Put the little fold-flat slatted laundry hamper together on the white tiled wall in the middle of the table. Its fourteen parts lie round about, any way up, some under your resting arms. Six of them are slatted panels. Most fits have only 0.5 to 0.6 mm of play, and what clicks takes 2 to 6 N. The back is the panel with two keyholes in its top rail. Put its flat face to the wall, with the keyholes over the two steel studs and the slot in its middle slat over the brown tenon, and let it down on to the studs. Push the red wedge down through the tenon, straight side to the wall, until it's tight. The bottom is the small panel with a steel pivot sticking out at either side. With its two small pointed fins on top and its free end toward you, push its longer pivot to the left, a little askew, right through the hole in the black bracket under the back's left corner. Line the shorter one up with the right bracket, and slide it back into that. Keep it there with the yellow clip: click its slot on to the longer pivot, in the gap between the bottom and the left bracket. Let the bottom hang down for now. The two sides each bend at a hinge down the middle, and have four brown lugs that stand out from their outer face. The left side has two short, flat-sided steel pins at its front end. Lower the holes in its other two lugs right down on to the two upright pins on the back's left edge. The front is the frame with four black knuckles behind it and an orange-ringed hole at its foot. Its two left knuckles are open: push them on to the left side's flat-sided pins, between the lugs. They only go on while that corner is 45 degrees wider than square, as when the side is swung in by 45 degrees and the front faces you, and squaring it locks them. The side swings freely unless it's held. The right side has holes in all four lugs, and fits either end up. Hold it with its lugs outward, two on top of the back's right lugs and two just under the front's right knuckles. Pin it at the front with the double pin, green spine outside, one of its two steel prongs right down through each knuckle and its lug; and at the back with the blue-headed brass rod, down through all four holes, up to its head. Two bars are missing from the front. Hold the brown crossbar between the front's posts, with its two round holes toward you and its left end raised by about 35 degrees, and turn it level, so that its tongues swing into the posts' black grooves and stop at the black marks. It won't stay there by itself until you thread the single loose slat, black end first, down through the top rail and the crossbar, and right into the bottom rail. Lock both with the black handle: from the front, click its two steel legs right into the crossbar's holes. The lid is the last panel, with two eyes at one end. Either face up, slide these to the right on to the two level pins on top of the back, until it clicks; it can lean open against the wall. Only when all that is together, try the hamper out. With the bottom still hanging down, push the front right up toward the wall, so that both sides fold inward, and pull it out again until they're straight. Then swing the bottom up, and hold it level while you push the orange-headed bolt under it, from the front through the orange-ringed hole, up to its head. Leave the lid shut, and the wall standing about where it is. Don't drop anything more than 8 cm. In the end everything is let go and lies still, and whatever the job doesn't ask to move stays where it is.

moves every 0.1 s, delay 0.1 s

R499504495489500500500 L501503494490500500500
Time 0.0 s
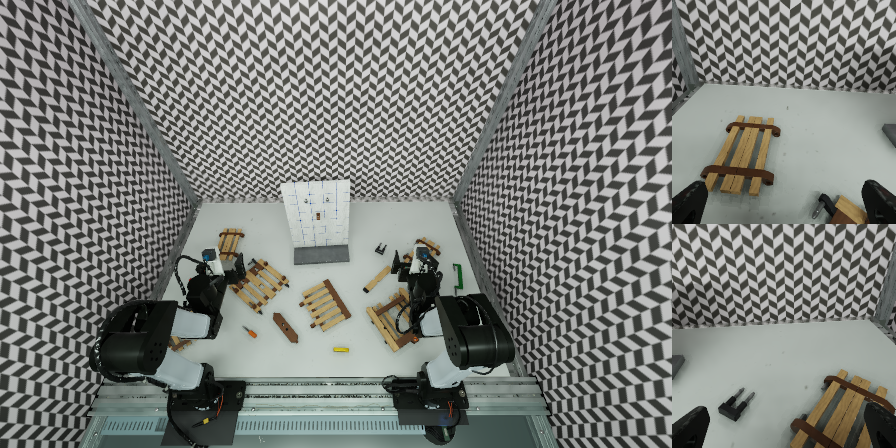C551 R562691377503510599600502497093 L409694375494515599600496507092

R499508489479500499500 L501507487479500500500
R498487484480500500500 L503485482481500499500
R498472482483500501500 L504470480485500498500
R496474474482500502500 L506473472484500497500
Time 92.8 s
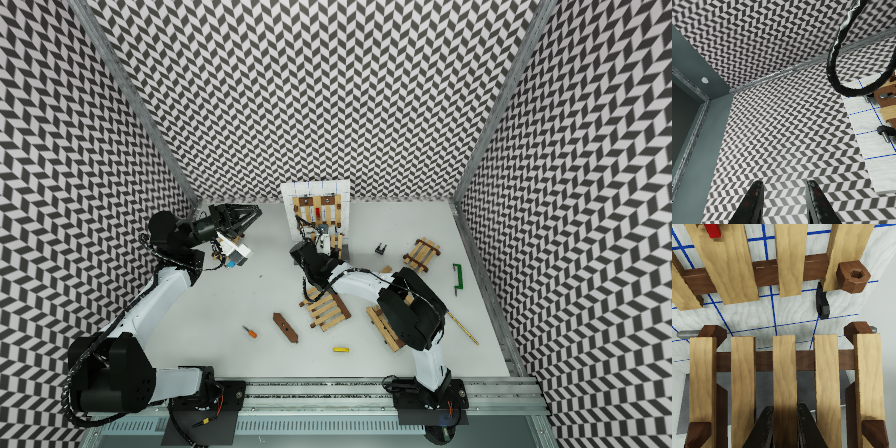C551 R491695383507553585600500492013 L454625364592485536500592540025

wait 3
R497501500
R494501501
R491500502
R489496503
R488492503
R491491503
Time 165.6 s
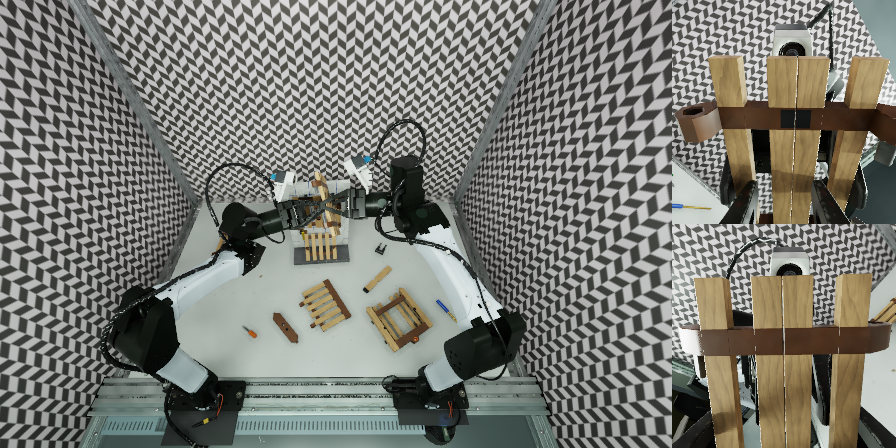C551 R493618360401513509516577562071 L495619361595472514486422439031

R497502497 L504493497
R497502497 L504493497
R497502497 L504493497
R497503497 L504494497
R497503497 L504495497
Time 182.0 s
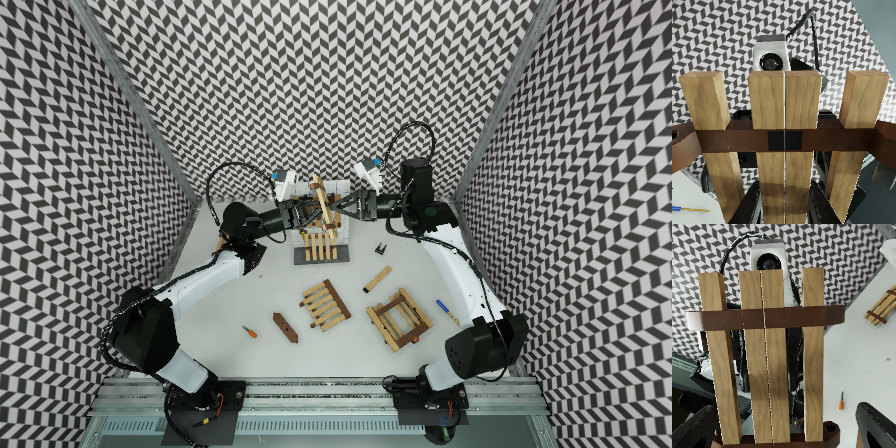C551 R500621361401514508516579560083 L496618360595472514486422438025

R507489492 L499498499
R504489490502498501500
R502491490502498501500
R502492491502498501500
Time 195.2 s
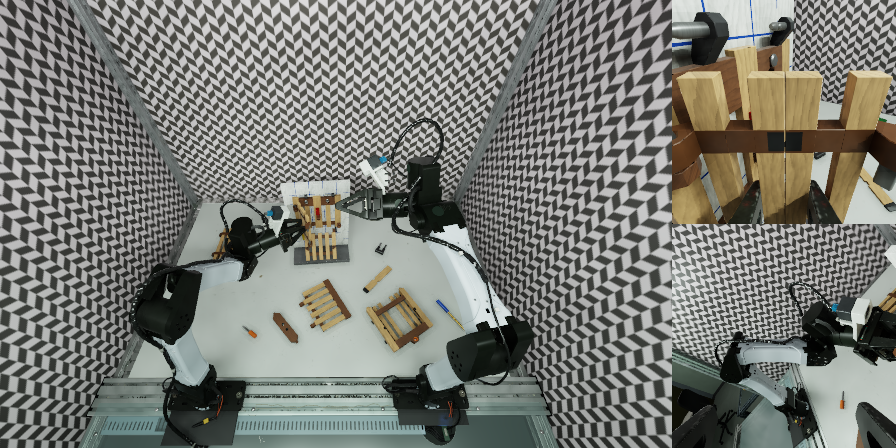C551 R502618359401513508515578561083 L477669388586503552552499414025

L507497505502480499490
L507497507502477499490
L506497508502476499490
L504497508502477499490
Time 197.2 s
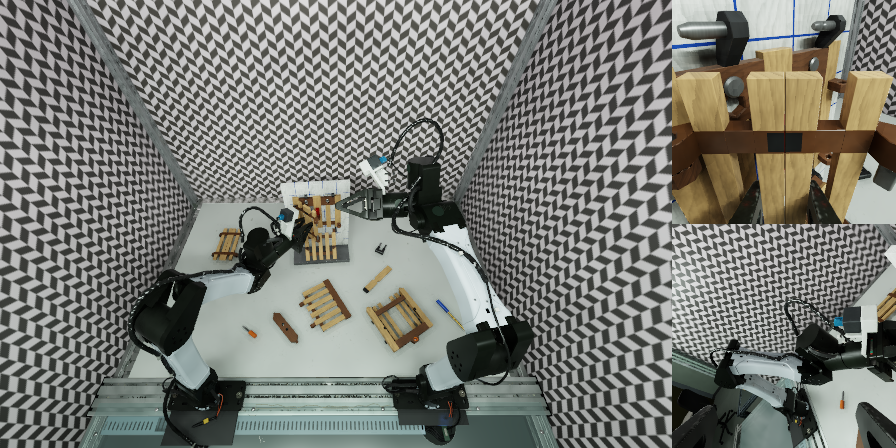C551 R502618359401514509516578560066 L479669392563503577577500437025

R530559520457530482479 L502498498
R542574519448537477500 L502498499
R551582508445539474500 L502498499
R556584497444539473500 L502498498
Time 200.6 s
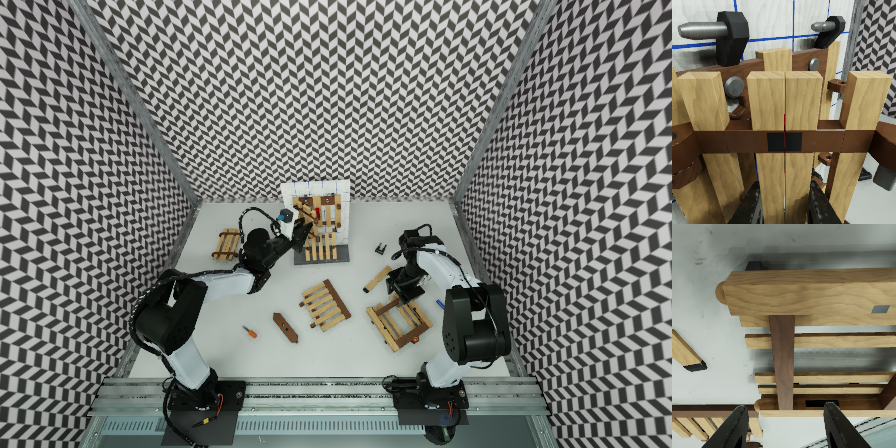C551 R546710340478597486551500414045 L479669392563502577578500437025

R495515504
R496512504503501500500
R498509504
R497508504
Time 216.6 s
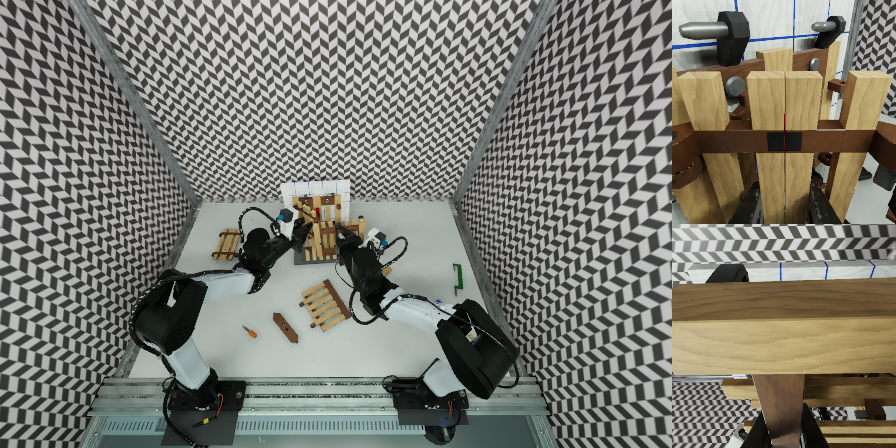C551 R502661378465501594500600499014 L479669392563502577577500437025

R500492504
R499492499502501502490
R499492495503501502490
R499492495503501502490
R502493494503502503490
R502493491503502503490
R502493489503502503490
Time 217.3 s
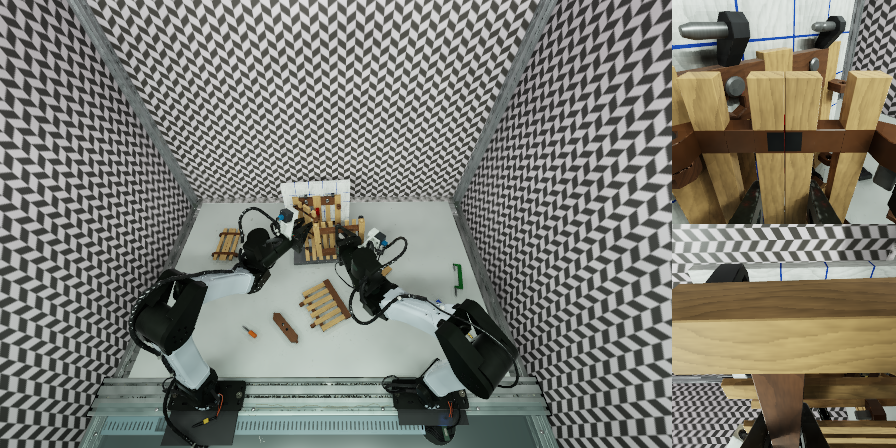C551 R502660378466501594500600499014 L479669392563502577577500437025

R502494487502501503490
R503494485
R504494485
R505494488
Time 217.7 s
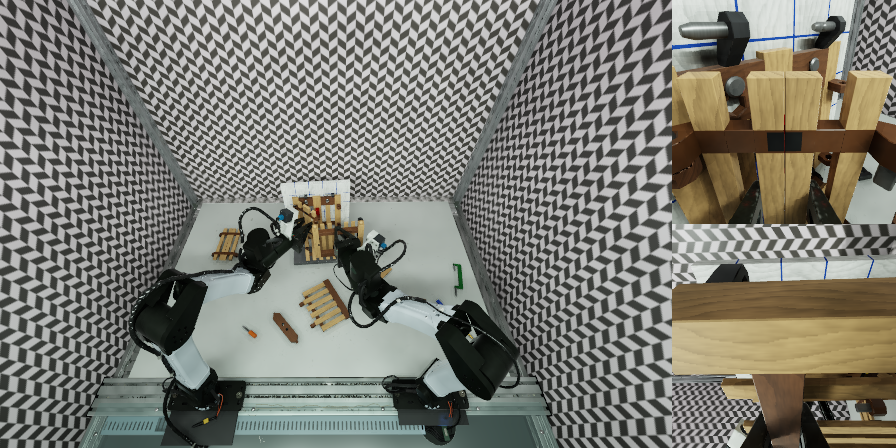C551 R501660376466500594499600500014 L479669392563502577577500437025

R505495491
R504497493
R504497493
R504497493
R504497493
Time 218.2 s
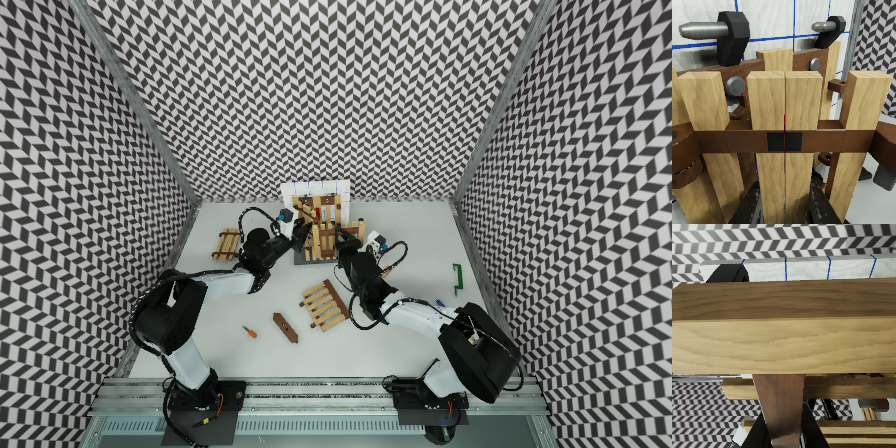C551 R502660375466499594499600500014 L479669392563502577577500437025

R503497494
R502497496
R501498498
hold
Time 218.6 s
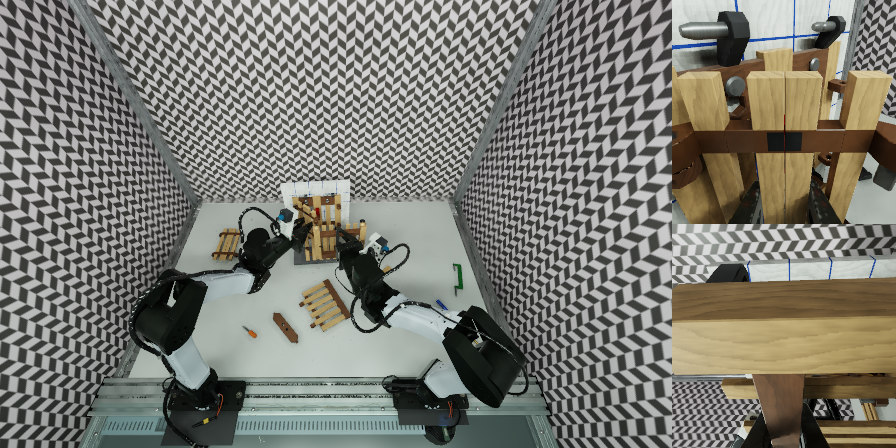C551 R502659374467498594498600501014 L479669392563502577577500437025

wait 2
R500500503
R500500506
R501499509
R500499511500500499490
R499499510
R498499509
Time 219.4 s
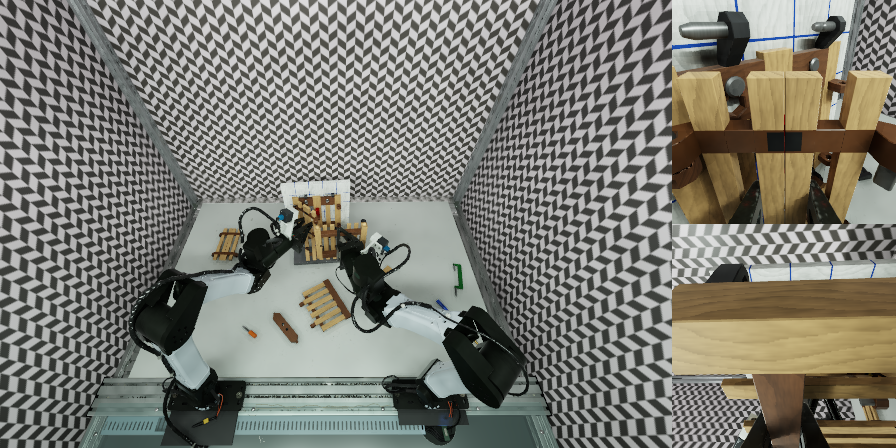C551 R503659374468498595498600501014 L479669392563502577577500437025

R496499508
R495499507
R495499507
R496499506
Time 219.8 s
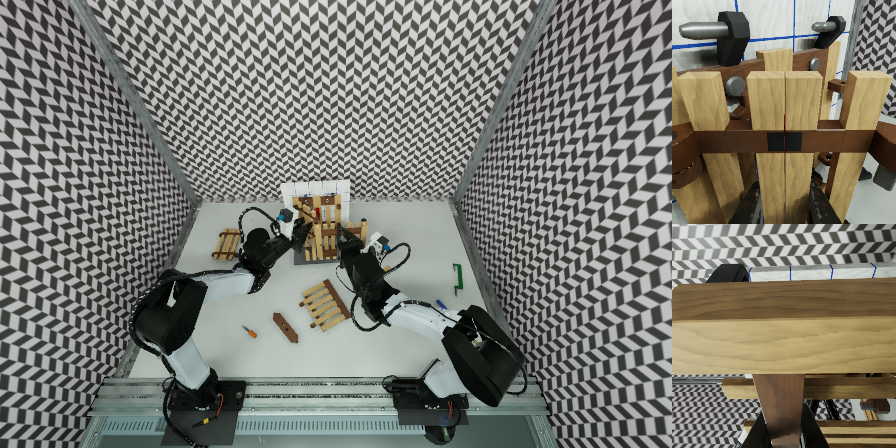C551 R503658375467498595497600501014 L479669392563502577577500437025

R498500503
hold
R500502500
R500502500
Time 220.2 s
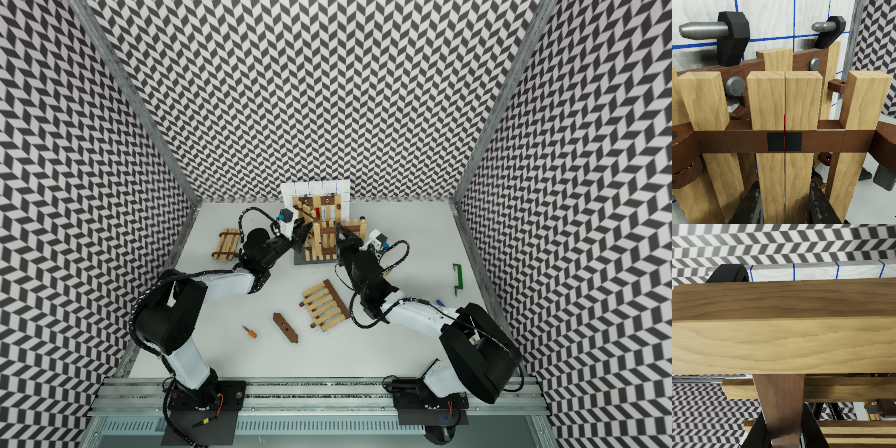C551 R502658376467498594497600501014 L479669392563502577577500437025

R500502500
R501502500
R500502500
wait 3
R500501502
R500500503
R500500502
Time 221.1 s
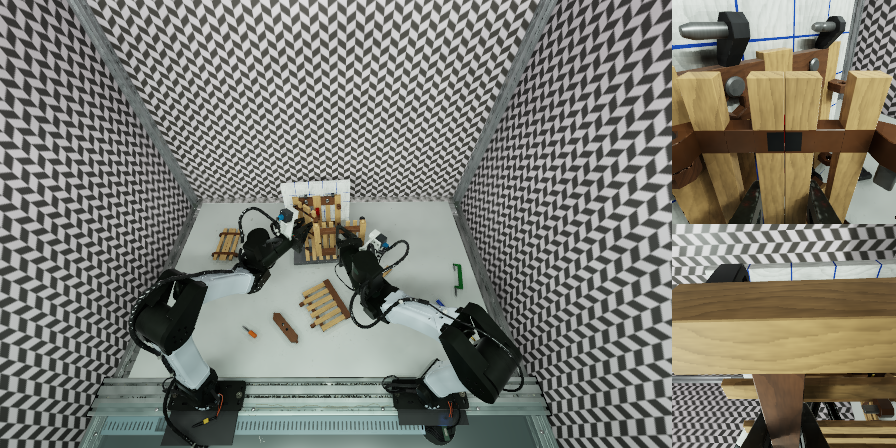C551 R502659376467499594499600501014 L479669392563502577577500437025

R500498501
R500498500
R500498500
R499498500
R500498500
R500498500
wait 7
R500498500
hold
hold
hold
hold
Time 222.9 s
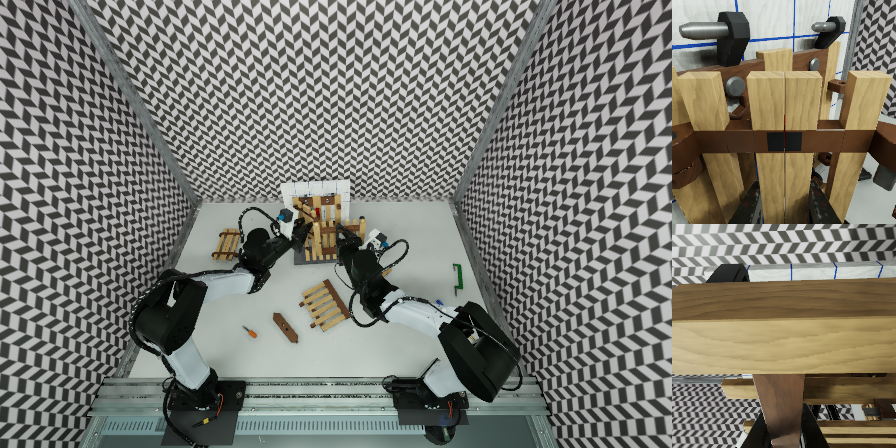C551 R502659377467499594498600501014 L479669392563502577577500437025

hold
R500499501
R499499503
R499499504
R499501505
R499504505
R499505506
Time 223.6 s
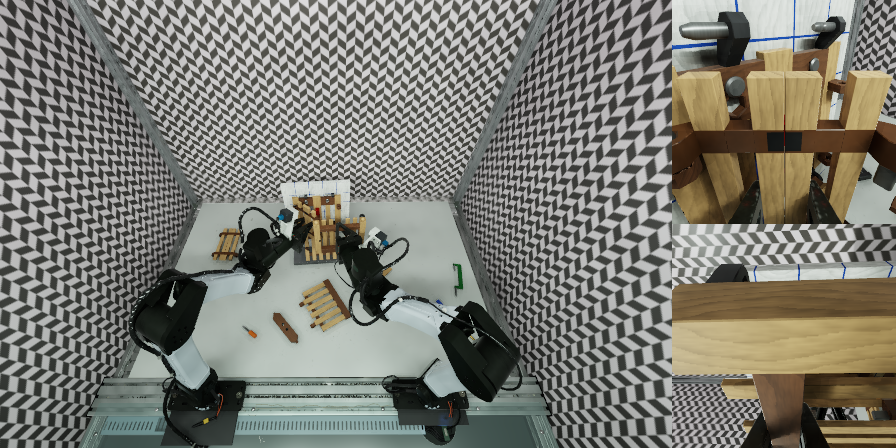C551 R502657377467497594498600502014 L479669392563502577577500437025

R499505507
R499505508
R499504508
R499504507
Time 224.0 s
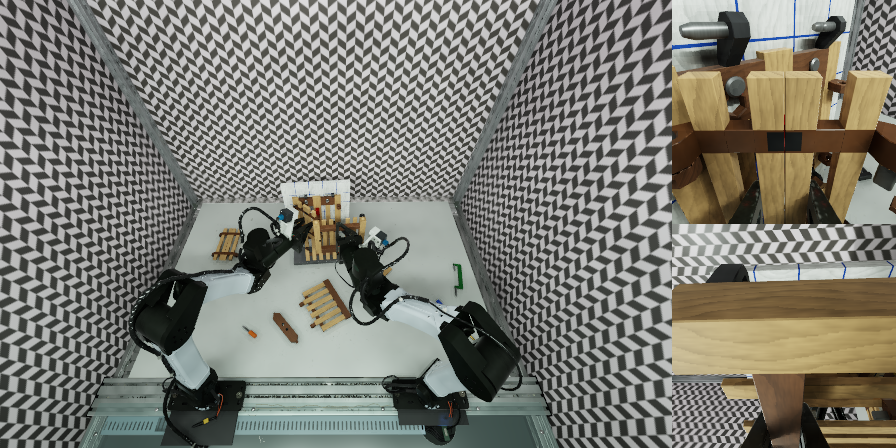C551 R502657378466497594498600502014 L479669392563502578578500437025

R499504507
R499504507
R499504507
R499504507
R499504507
R498504507
R498504507
R499504507
R499504507
R498504507
R498505507
R498505502
R497505498
R497505498
R499505496
R500506494
R500506492
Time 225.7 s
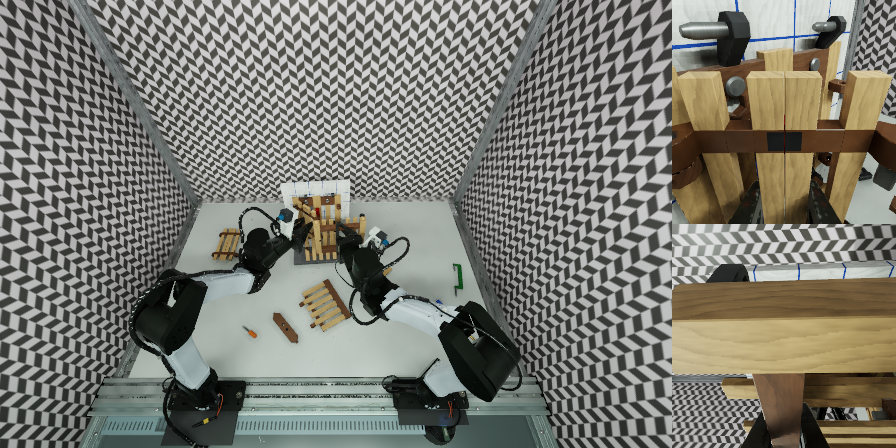C551 R502657378466497594498600502014 L479669392563502578578500437025

R500506489
R501506487
R502506486
R504505489
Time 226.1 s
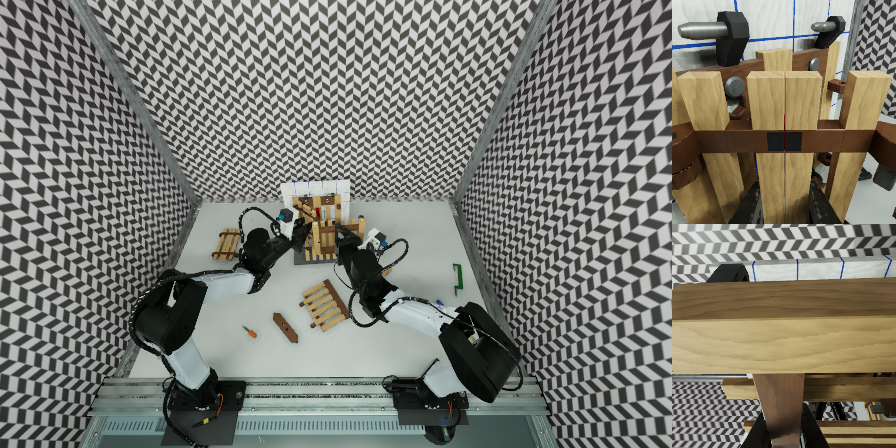C551 R501657376466498594498600502014 L479669392563502577577500437025

R504505492
R504506494
R503507494
R503507494
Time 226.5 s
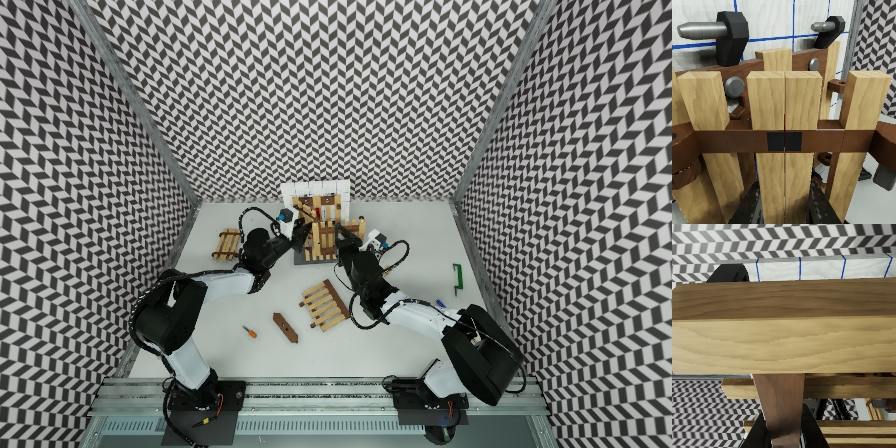C551 R502657375466497594497600502014 L479669392563502577577500437025

R503507494
R503506496
R502503498
R501502499
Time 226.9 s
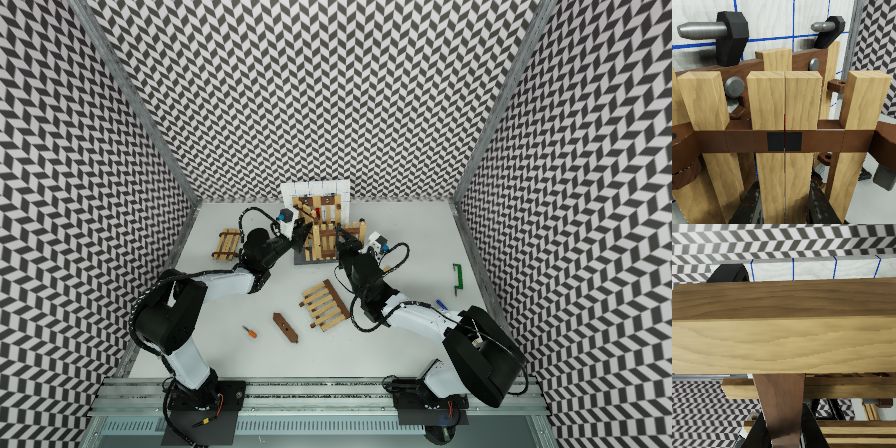C551 R502658374467498594498600501014 L479669392563502577577500437025

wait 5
R500500503
R501500506
R501500509
R500500511
R499500510
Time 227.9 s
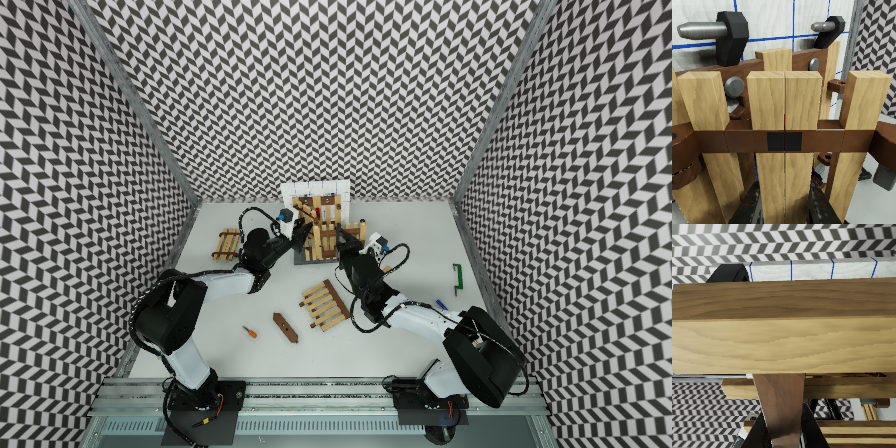C551 R503659374467498595498600501014 L479669392563502577577500437025

R498500509
R496499507
R496499507
R496498507
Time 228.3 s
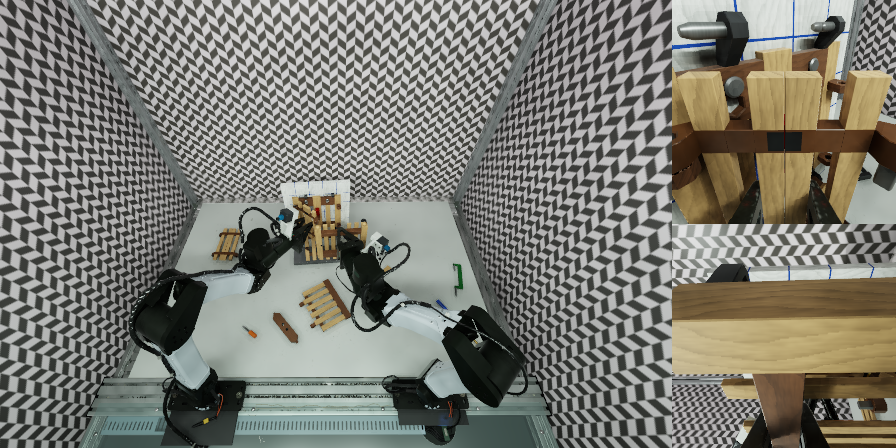C551 R503659374468499595499600501014 L479669392563502577577500437025

R496498507
R497497505
R498497503
R499498501
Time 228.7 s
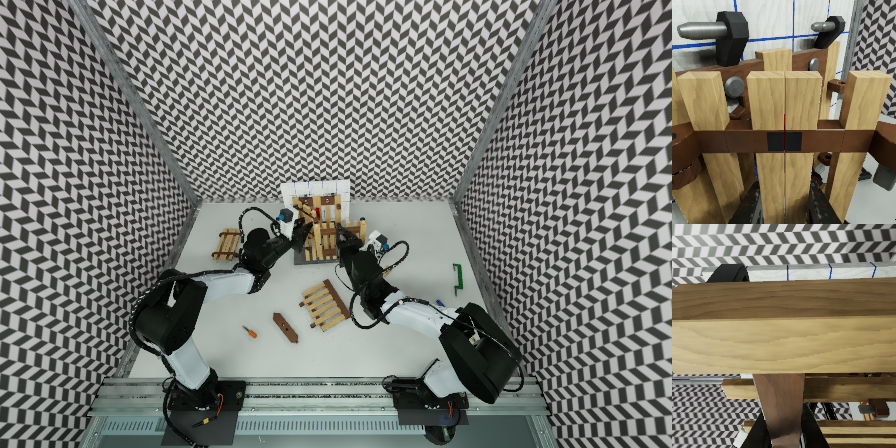C551 R502659376467499594499600501014 L479669392563502577577500437025

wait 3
R500498500
R500497501
R500497502
R500498502
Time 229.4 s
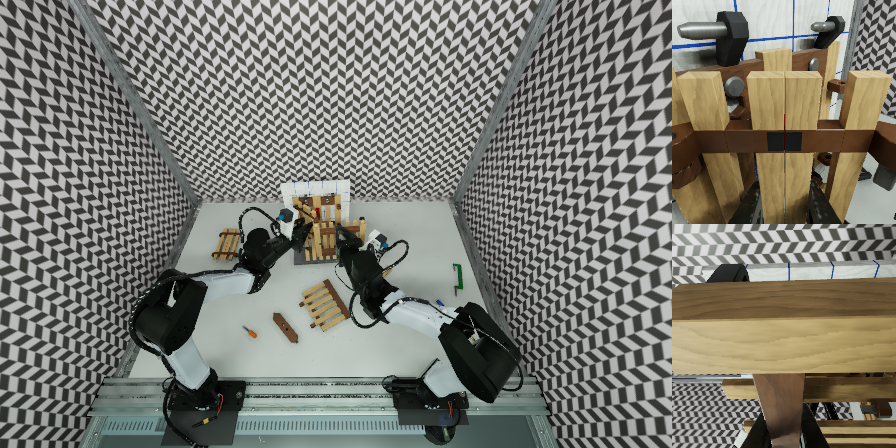C551 R502659376467499594498600501014 L479669392563502577577500437025

hold
hold
hold
hold
R500500497
R499501494
R499501494
R501501498
R502502501
R502501501
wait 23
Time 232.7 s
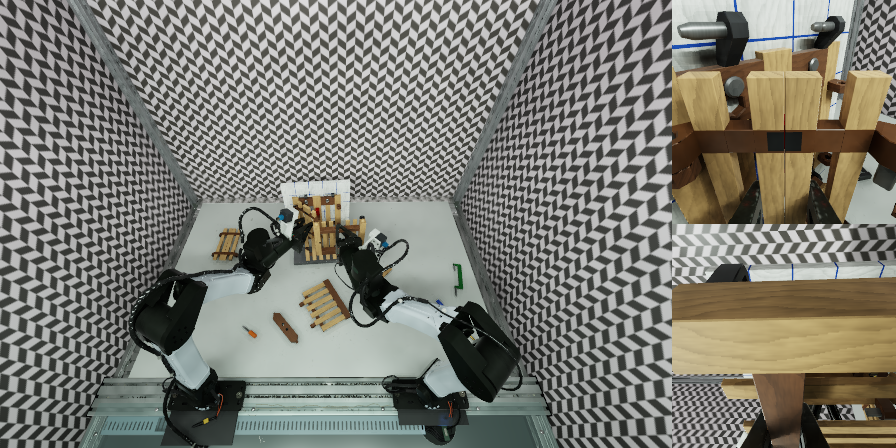C551 R502659377467499594498600501014 L479669392563502577577500437025

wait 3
R500500502
R500500503
R500500505
R500499506
R499498506
R499496506
R499494507
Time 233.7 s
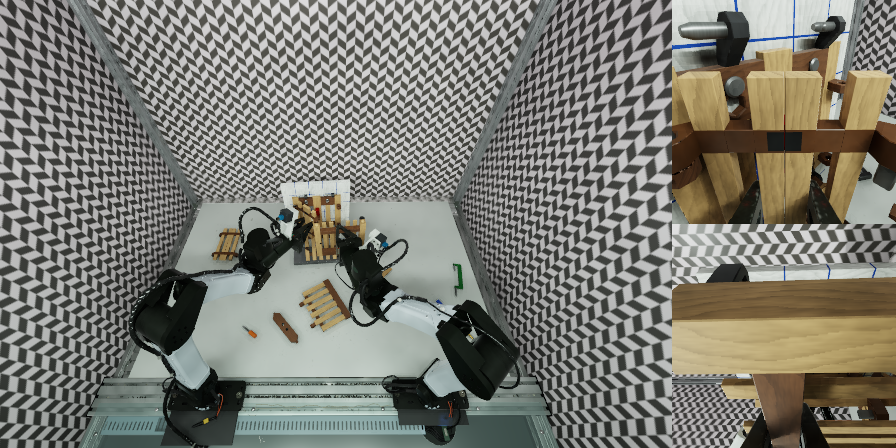C551 R502660377466500594499600500014 L479669392563502577578500437025

R499493508
R499491507
R499489506502501502490
R500489506503501502490
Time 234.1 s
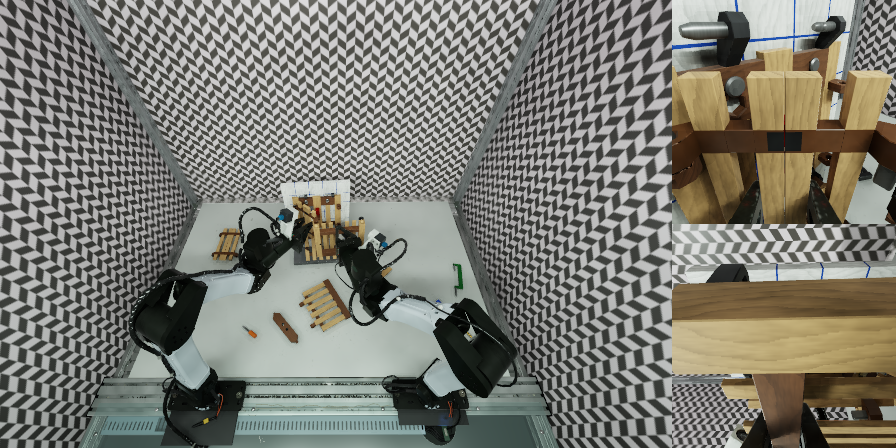C551 R502661378466501594500600499014 L479669392563502578578500437025

R500489506503501502490
R500489505503501502490
R500489505503501502490
R500489505503501502490
R500489505503501502490
R500489505503501502490
R499489505503501502490
R499489505503501502490
R500489505502501502490
R500489505502501502490
R499488501503500502490
R498488496503500502490
R498489496502500502490
R499489493502500502490
R501489492502501502490
R501489490502501502490
R502489488502501502490
R502490485
R503492485
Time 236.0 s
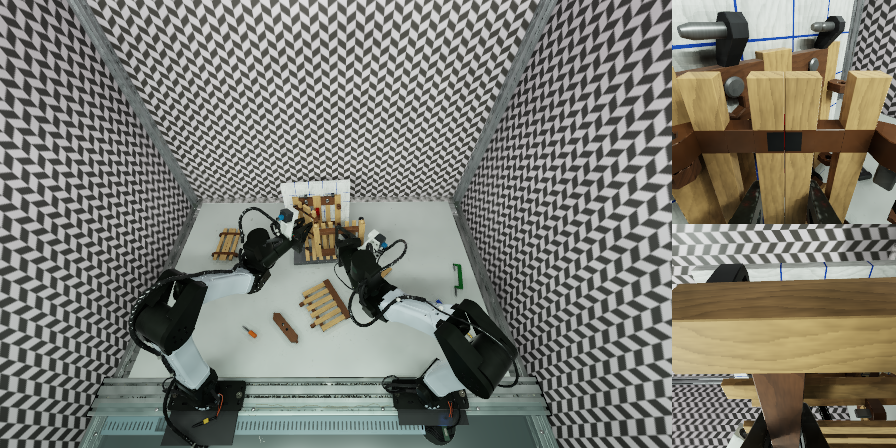C551 R502660377466499594499600501014 L479669392563502577577500437025

R503497488
R504499491
R503500493
R503500493
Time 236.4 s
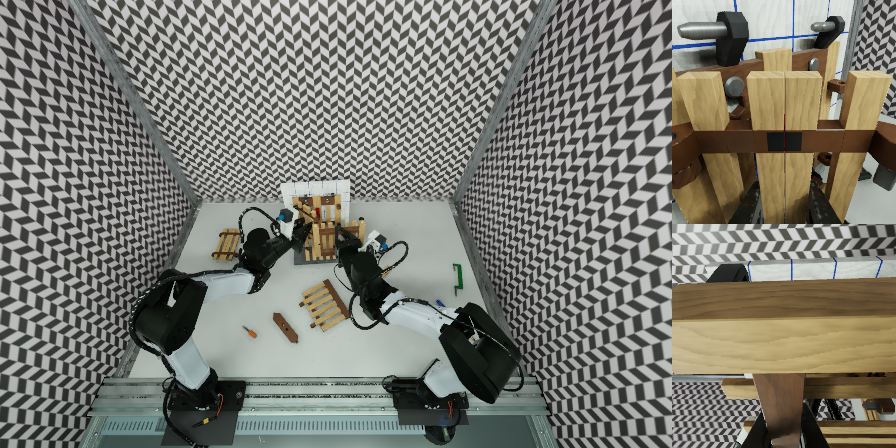C551 R502659375467498594498600501014 L479669392563502577577500437025

R503500493
R503500493
R502500494
R501501496
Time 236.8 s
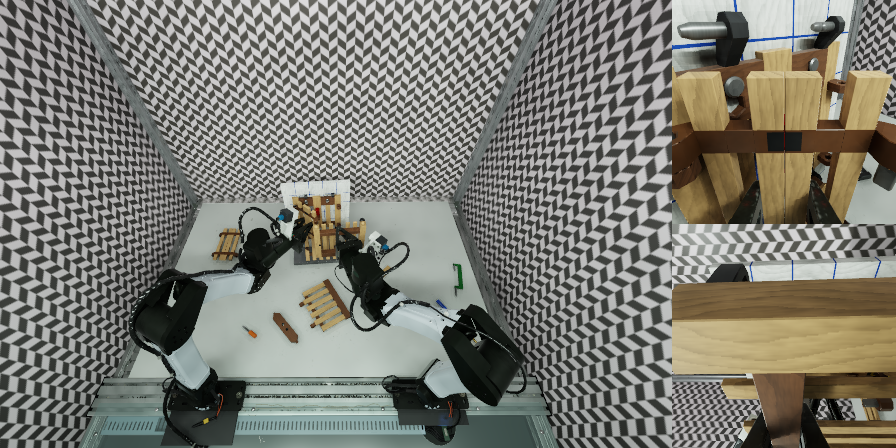C551 R502658374467497594497600502014 L479669392563502577577500437025

R500503499
R500504500
R500503500
R500503500
R500503500
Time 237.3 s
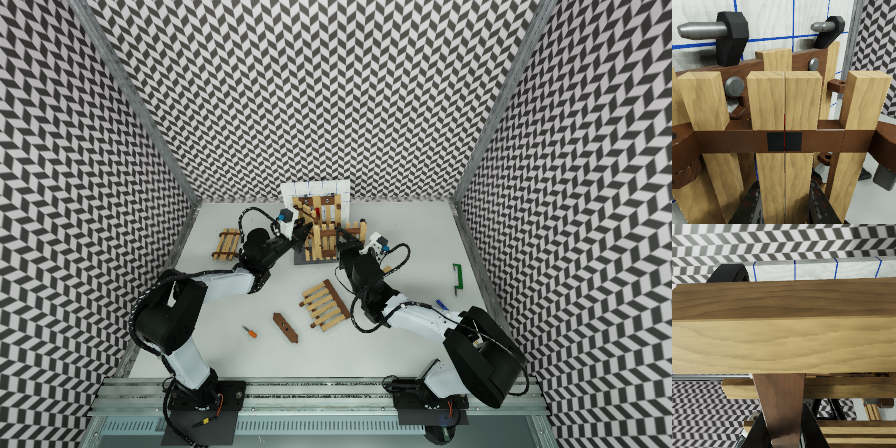C551 R502658374467498594498600502014 L479669392563502577577500437025

hold
hold
hold
hold
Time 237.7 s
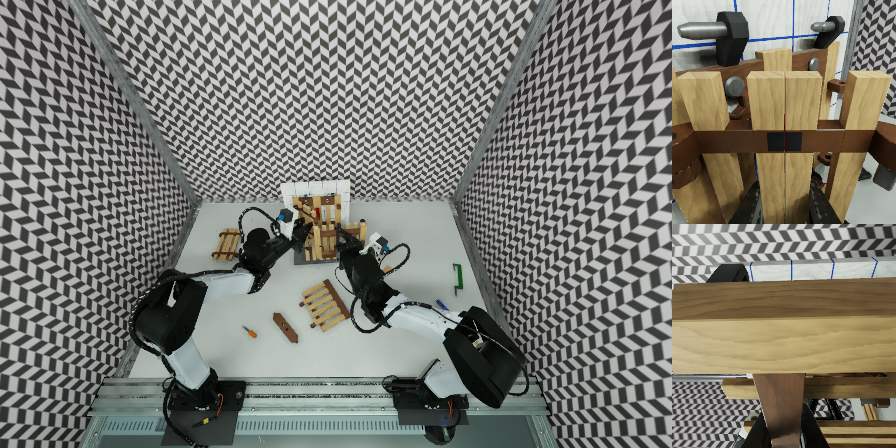C551 R503659374467498594498600501014 L479669392563502577577500437025

hold
R500500503
R501500506
R501499509
R500499511
R499499510
R497499508
R496497506
R496496506
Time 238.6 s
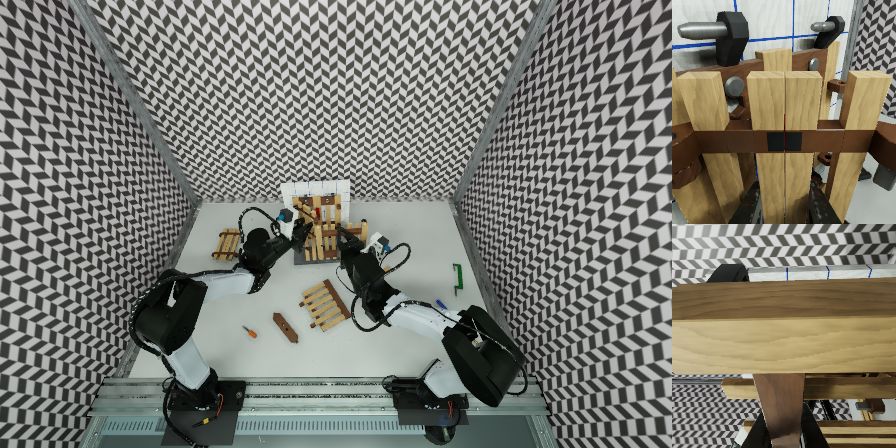C551 R504659375468499595499600501014 L479669392563502577577500437025

R496496506
R496496506
R497496505
R498496503
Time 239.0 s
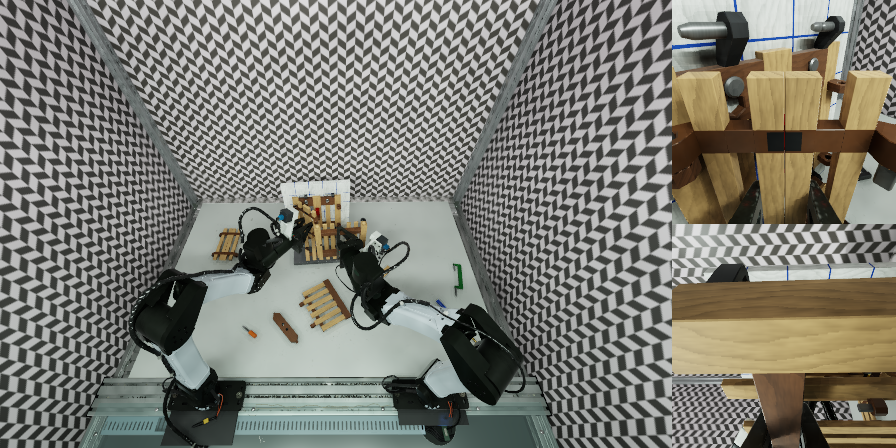C551 R503659376467499594499600501014 L479669392563502577577500437025

R499497501
hold
hold
hold
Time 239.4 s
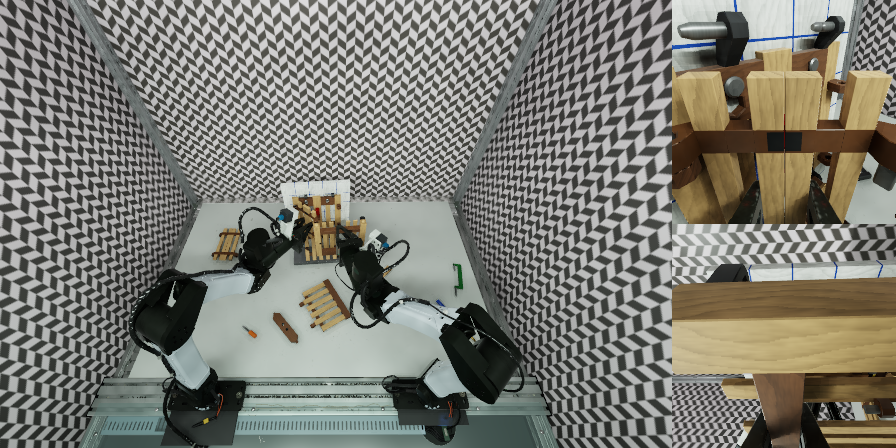C551 R502658376467498594498600501014 L479669392563502577577500437025

hold
R500500501
R500500502
R500500502
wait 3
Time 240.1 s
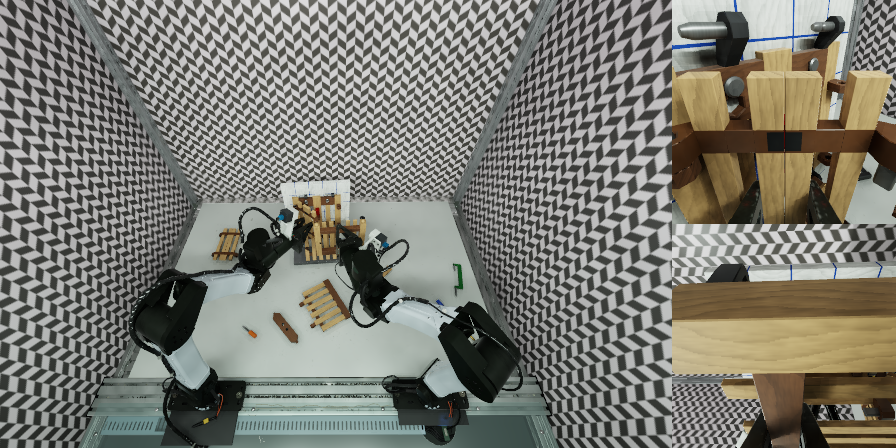C551 R502659377467499594498600501014 L479669392563502577577500437025

R499499502
R499499503
R499499504
R500500504
R500500504
R500499504
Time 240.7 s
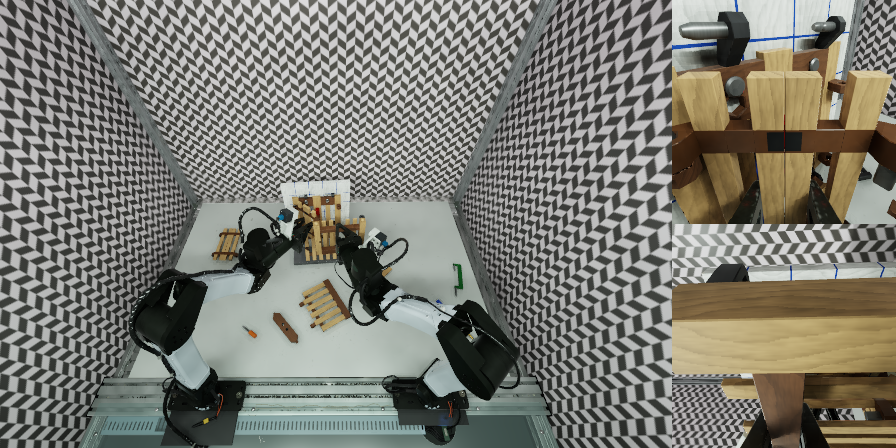C551 R502659378467499594498600501014 L479669392563502577577500437025

R499499504
R499498504
R499499503
hold
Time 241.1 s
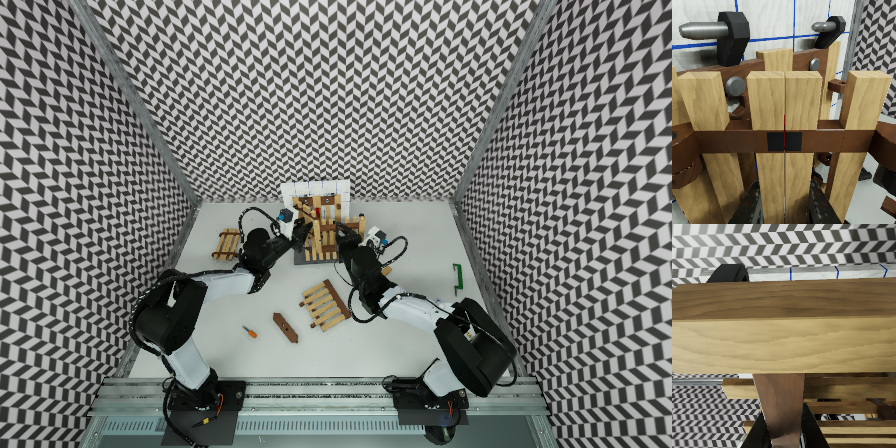C551 R502659379467499594498600501014 L479669392563502577577500437025

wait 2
R501499503501501500490
R502499506
R502498505
R502497503
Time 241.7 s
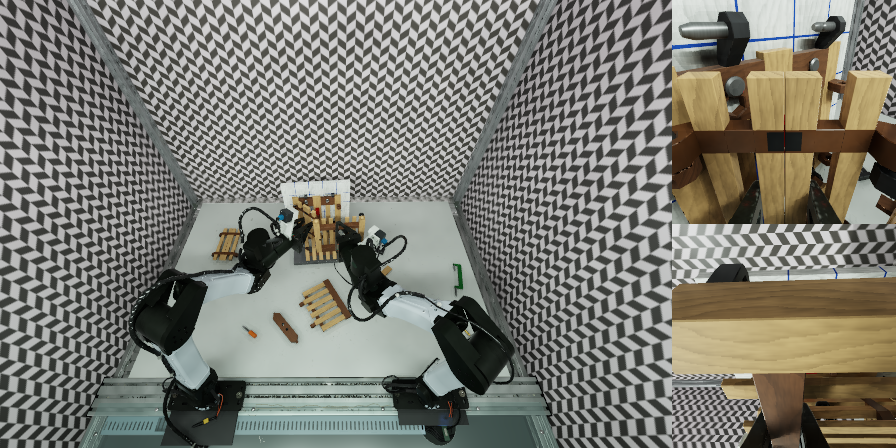C551 R502659381467499594499600500014 L479669392563502577577500437025

R502497501
R502497501
R502497501
R502497501
R502497501
R501497501
R501497501
R501497500
R501497500
R501498500
R501498500
R501498500
R501498500
R501498500
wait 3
R490499499500488500490
R480499498500474499490
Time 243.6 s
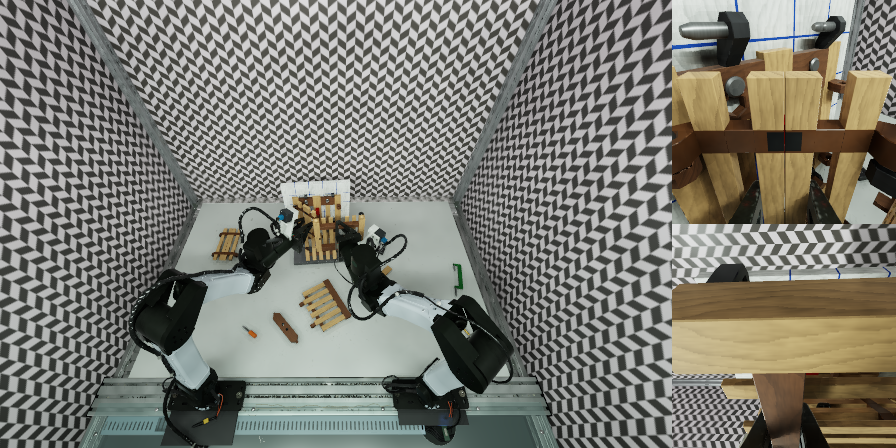C551 R502659381466499594499600501014 L479669392563502578578500437025

R481499501500469499490
R481499501500467499490
R482500501500468499490
R483501501500469499490
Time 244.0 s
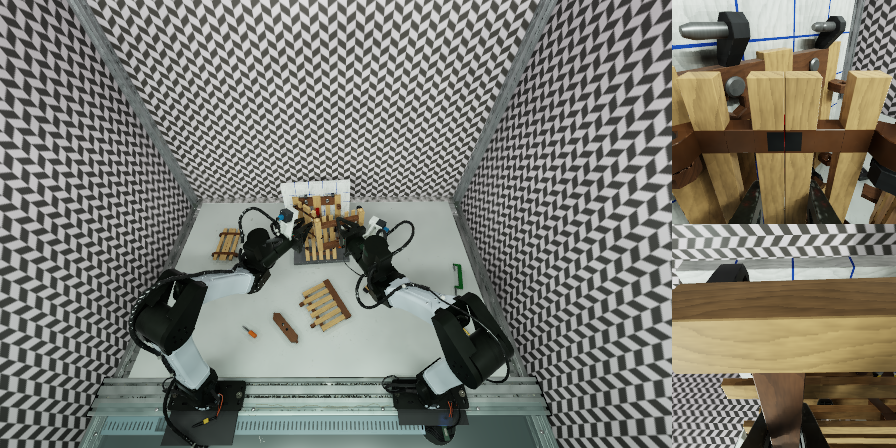C551 R501659385444499583499600501014 L479669392563502578578500437025

R489501505499476500490
R495500510499484500490
R496500506499490500490
R497500503499495500490
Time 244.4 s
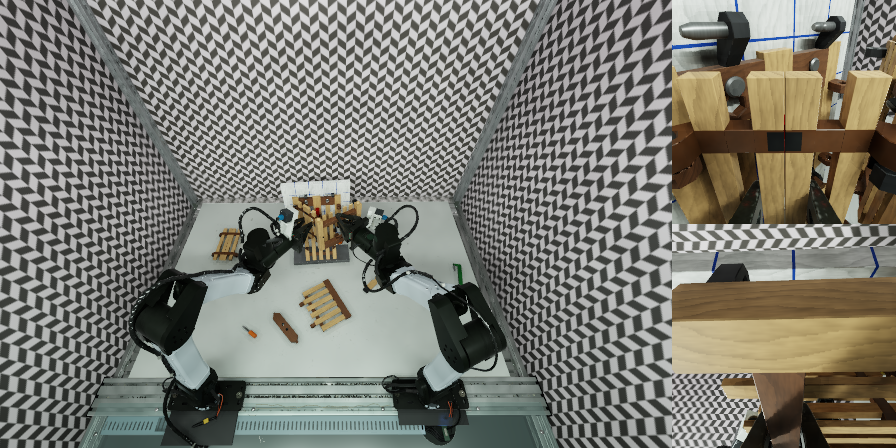C551 R500659388430499571498600501014 L479669392563502578578500437025

R498500502
R498500501
R498500501
R498500501
R498500501
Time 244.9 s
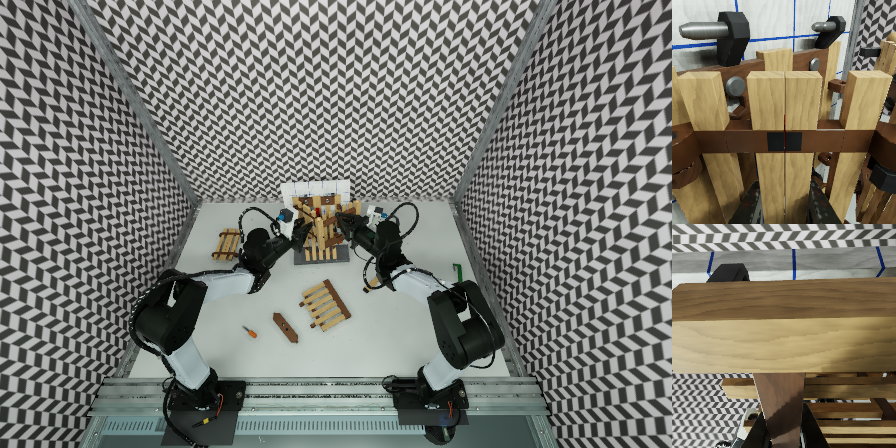C551 R500659388429499570498600500014 L479669392563502577578500437025

R498500501
hold
hold
hold
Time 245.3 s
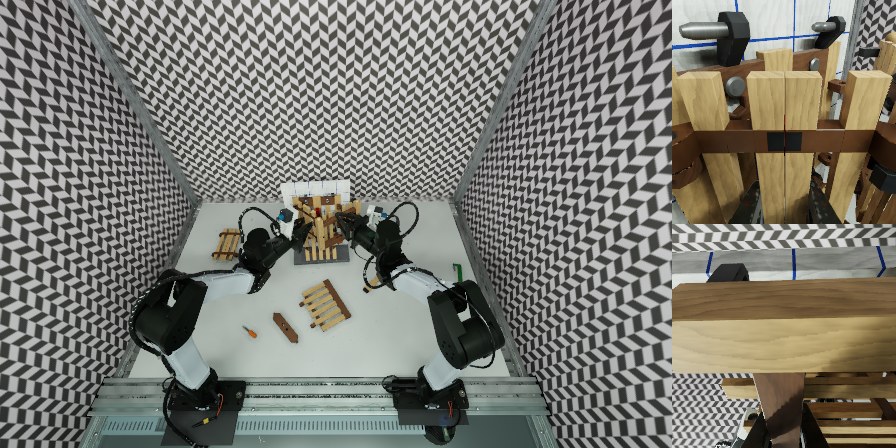C551 R500659388428499570499600500014 L479669392563502577577500437025

hold
L500500500500500500514
L500500500500500500507
L500500500500500500506
R500503498
R500505496 L494500495
